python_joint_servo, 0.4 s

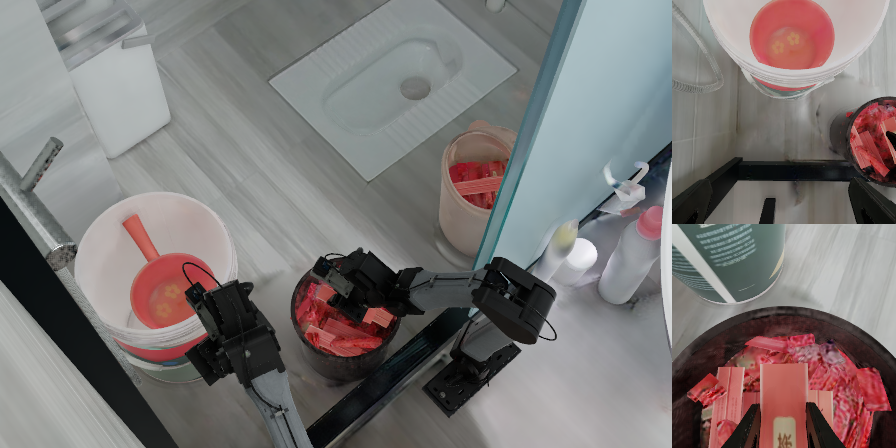R joints 21 76 27 -2 -1 -2, 294 -104 239, 58 24 -77, 39 -92 0, 31. L joints -15 77 98 -84 -8 -14, 273 167 506, 48 1 -87, 1 -100 0, 92. Camera -224 349 1874, 35 -31 -89, -66 -75 0
right.servo_j([0.362, 1.325, 0.475, -0.036, -0.023, -0.029])
right.gripper.move(0.031)
left.servo_j([-0.267, 1.338, 1.717, -1.462, -0.134, -0.243])
left.gripper.move(0.092)

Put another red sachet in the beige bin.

right.servo_j([0.363, 1.283, 0.526, -0.027, -0.021, -0.029])
right.gripper.move(0.021)
